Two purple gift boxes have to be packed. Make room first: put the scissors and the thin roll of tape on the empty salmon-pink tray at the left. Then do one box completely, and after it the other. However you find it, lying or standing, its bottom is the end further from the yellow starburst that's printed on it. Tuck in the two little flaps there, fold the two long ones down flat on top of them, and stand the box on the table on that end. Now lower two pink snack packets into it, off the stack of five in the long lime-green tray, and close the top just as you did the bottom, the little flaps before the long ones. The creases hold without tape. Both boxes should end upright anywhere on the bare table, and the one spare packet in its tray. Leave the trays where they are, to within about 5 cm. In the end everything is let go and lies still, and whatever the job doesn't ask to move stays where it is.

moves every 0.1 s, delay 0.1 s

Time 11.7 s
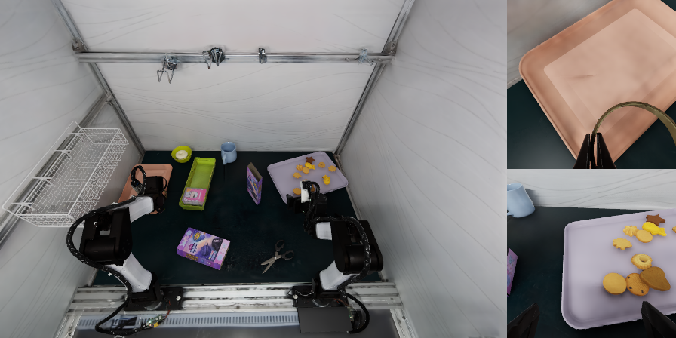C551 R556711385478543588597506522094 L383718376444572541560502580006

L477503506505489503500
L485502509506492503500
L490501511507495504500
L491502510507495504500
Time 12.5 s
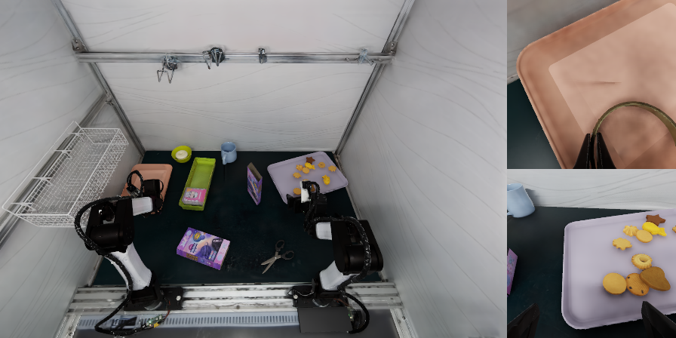C551 R556711385478543588597506522094 L376727377441572536553500585006

L495505497500497503500
L495505497500497503500
L496505497499497503500
L497504496499497503500
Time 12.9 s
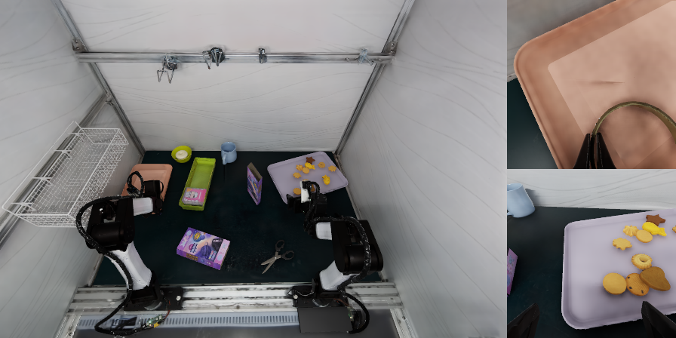C551 R556711385478543588597506522094 L376728377440571536552500585006

L497503496499497502500
L497503496499498502500
L497503496499498502500
L498503496499498502500
L498503496499498502500
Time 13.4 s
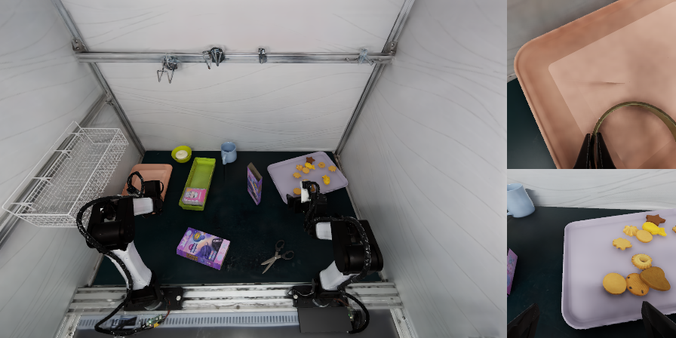C551 R556711385478543588597506522094 L375729377440571536551500586006

L498502496
L499502497
L500501498
hold
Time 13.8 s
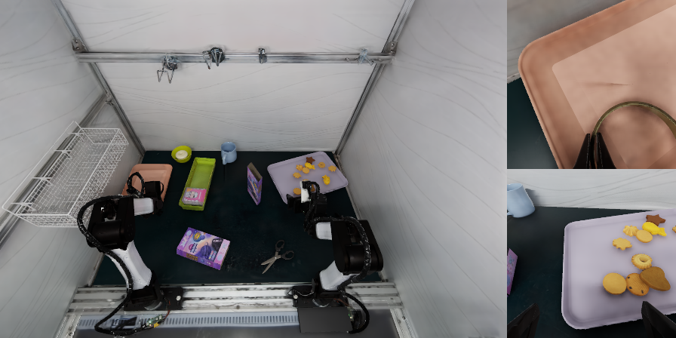C551 R556711385478543588597506522094 L375729376438570535550501587006

hold
hold
hold
L501500499499500500522
L501500499499500500522
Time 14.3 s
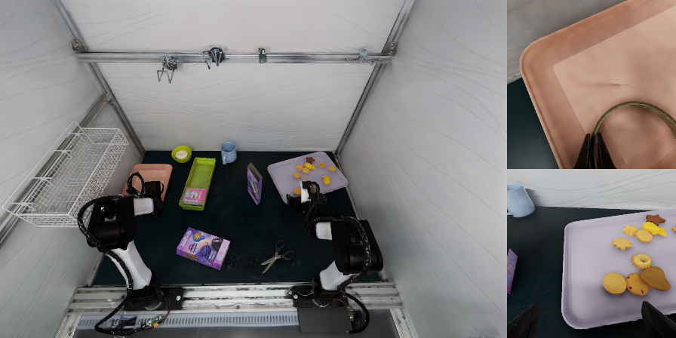C551 R556711385478543588597506522094 L375729376438570535550501587010

L500500500500500500514
L500498502
L500498502
L500498502
L502492496498500500500
L505487490495500499500
L514473486495503499500
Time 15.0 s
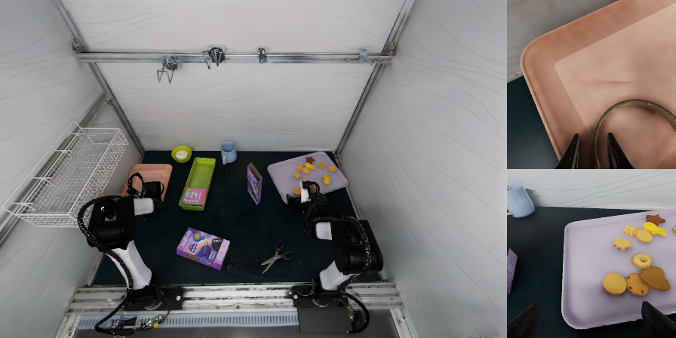C551 R556711385478543588597506522094 L375730375438571533550503587027

L523458484496505499500
L533456484499510499505
L538462485501513498505
L540474483500515498500
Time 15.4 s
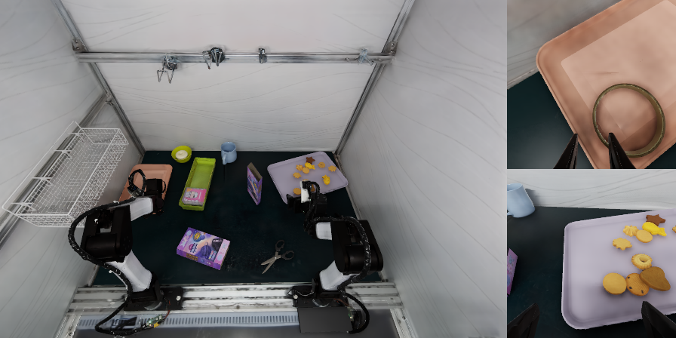C551 R556711385478543588597506522094 L382720371440572535555505583030

L529486487498511498500
L532488490499513497500
L536487490500515497500
L543486488500518497500
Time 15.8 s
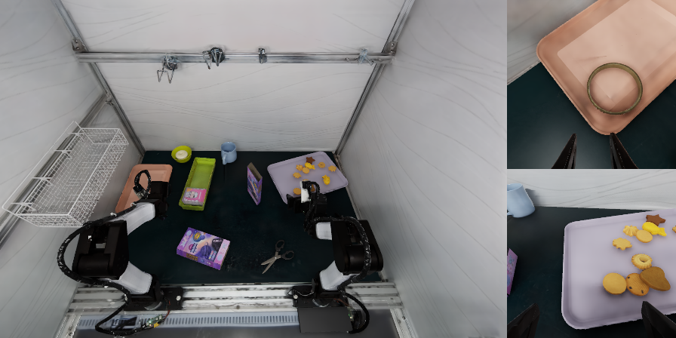C551 R556711385478543588597506522094 L391715366445573540564507576031

L547484489501520497506
L547486490501520497506
L544490489500519496500
L544493489500519496500
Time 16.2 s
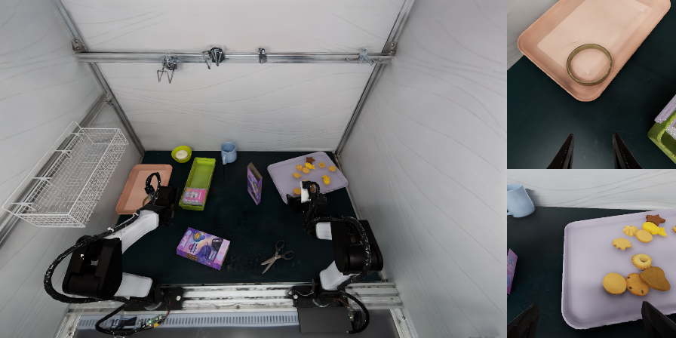C551 R556711385478543588597506522094 L405712363454573550578507563037

L545493489500519496500
L544494490500518496500
L545494490501519496506
L546495490501519496506
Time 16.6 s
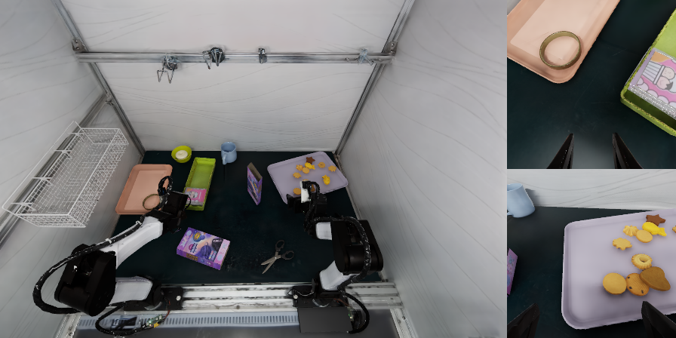C551 R556711385478543588597506522094 L418711359464574557588506547038

L544495489501518496500
L545495490501519496500
L546495489500519496500
L545495489500518496500
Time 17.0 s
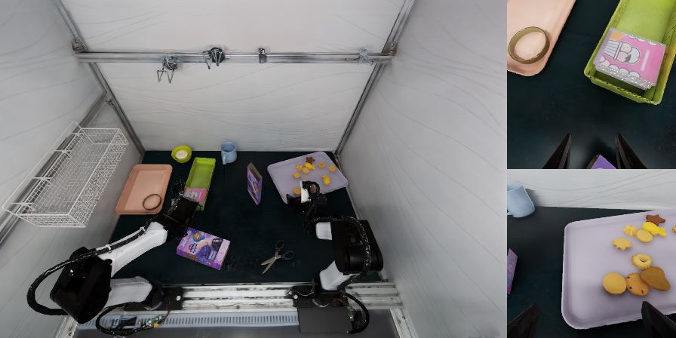C551 R556711385478543588597506522094 L431711356476575562595506530042

L546495488500519495507
L547495488500519495507
L547494488500518495500
L549494487501519495500
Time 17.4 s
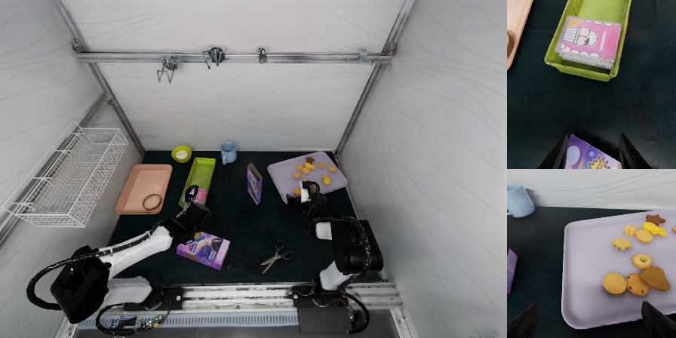C551 R556711385478543588597506522094 L444711351488576564599506512049

L550494487500519495500
L552494488500519495500
L553493488500518494506
L555490488501518493506
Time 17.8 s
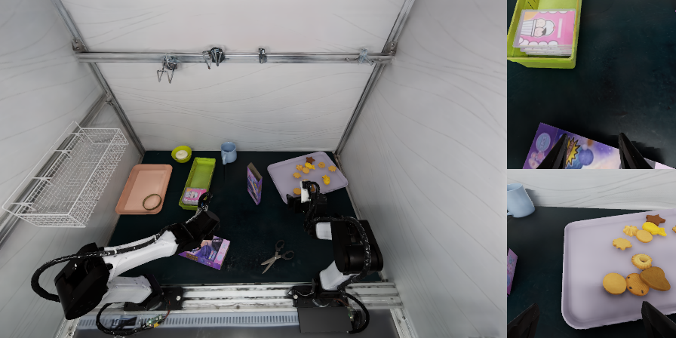C551 R556711385478543588597506522094 L456713346499577563600507493050

L556488488501519492500
L544488493501514493500
L544489491501514493500
L547490488500515493500
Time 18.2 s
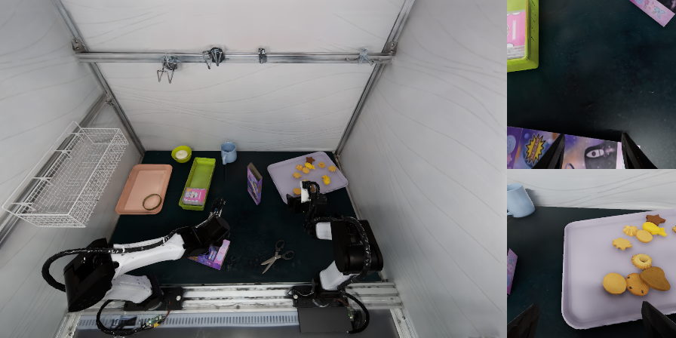C551 R556711385478543588597506522094 L468713341510578562597506478054

L554490484500518493500
L545489488500514493500
L545489488500514492505
L547489485500515493505
